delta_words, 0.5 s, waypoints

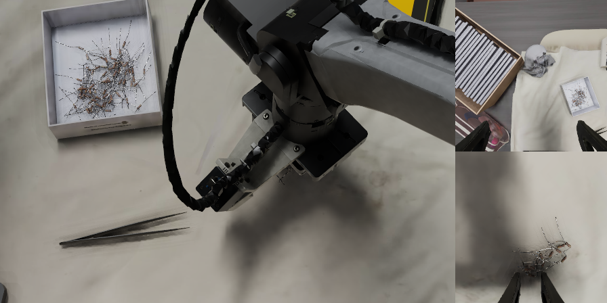R 55 784 277, 1 100 0, -65 0 76, 23. L -321 487 409, 8 87 49, 98 2 -19, 93. Camera 797, -2 94 33, 100 2 0

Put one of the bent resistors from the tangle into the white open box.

R right 4 away 4 tipaway 0 close 23 L right 0
